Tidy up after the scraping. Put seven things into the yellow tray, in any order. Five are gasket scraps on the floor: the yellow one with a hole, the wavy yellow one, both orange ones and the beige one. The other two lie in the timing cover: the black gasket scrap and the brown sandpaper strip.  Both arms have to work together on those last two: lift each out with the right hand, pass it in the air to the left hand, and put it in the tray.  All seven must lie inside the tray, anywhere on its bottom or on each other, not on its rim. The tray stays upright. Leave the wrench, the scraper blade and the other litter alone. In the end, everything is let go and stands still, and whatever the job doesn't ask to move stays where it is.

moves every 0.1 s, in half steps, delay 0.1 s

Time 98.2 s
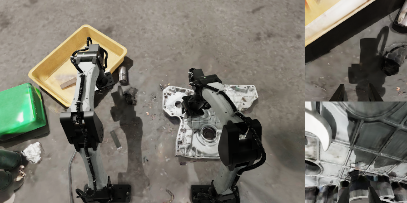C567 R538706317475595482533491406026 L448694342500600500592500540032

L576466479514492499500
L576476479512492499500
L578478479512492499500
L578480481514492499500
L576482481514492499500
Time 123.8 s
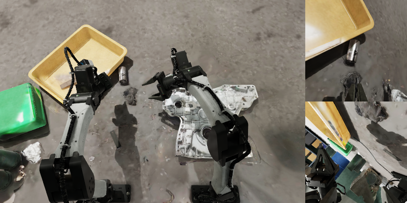C567 R495677335415553496542561433059 L450678352514567573582451530004

R559470447499492506500 L440526559481474492497
R535474453499492506500 L438530556481472492497
R516476461499494506500 L439536554480472494497
R505476466499494506500 L439542552480472494497
R505476470499496506500 L439546552480472494497
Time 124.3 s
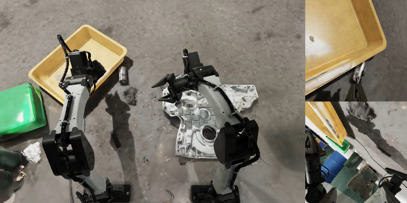C567 R504676332415553494543562434059 L439681366506571570576451543004

R503476472499496508500 L439552550481470492498
R502476474499496508500 L439556548481470492498
R502476480499498506500 L441562545482470494498
R503484488 L444568541482470494498
R503496494 L446578535482468494498
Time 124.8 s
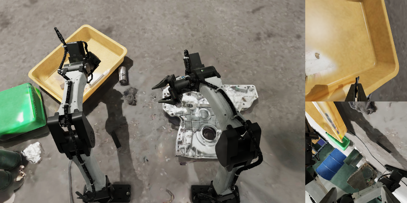C567 R504673329414551493543563435059 L429687379497575566568453556004

R502504498 L451580531482470494498
R502506502 L460568516484474494498
R502504502 L469564507486480495498
R500504502 L474558502488484497498
R500504502 L475554506492486497498
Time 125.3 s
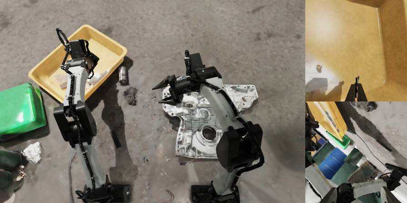C567 R504672328414550493542563435059 L424697386490578562560455566004

R500504502 L475554506492488497498
R500504502 L478546504494490497498
R500504502 L479538506496492498498
R500504502 L481532508498492498498
L483532510500492498498
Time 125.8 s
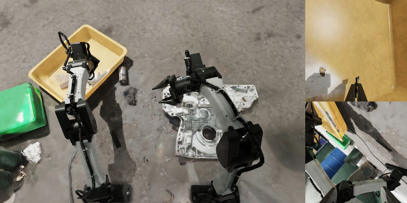C567 R504672328414550493542563435059 L422703386489580559559457569004

R500504502 L483536510500492498498
L483538508500492498498
L483538506498492498498
L484538502496494498518
L484538498494494497518
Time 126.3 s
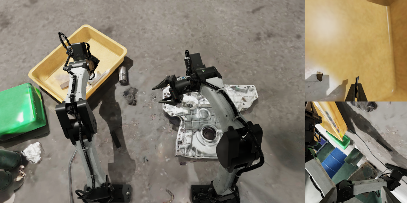C567 R504672328414550493542563435059 L422704387488579561559456568006

L486536499496494498513
L486532499496494498500
L488532499496494498500
L488530497494494497500
L492522497496496498500
